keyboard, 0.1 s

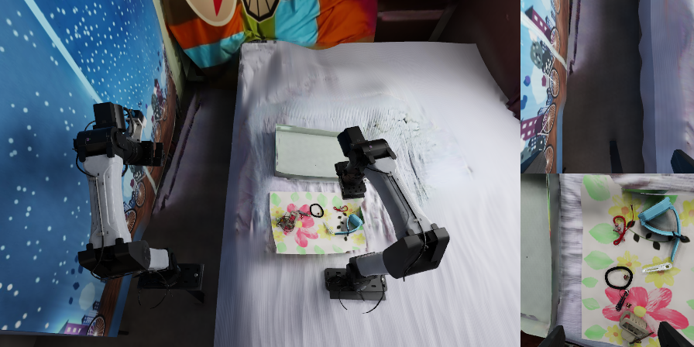R 272 781 437, 4 98 17, 11 16 -98, 72. L -337 671 479, 2 87 49, 100 0 -3, 95. Camera 981, 0 85 53, 100 0 0

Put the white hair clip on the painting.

-
